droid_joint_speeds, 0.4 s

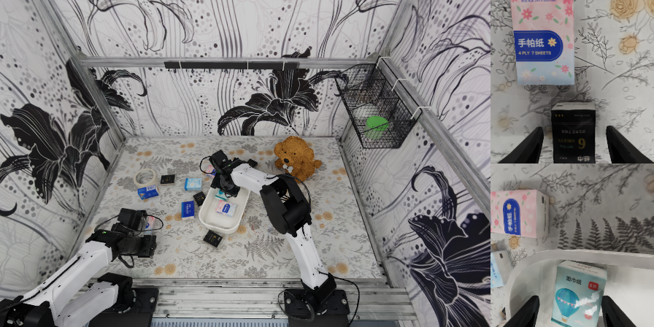R joints 38 128 98 -37 3 57, 412 10 47, 35 20 -91, -27 -91 -31, 63. L joints -10 52 21 -42 -2 -9, 169 285 33, 31 0 -95, 0 -100 0, 64. Camera -142 -84 888, 63 1 -77, 1 -100 0

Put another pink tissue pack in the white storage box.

[0.00, -0.12, 0.10, -0.22, 0.01, -0.02, 0.29, 0.32, 0.61, 0.43, 0.16, 0.11, 0.34, 0.16]
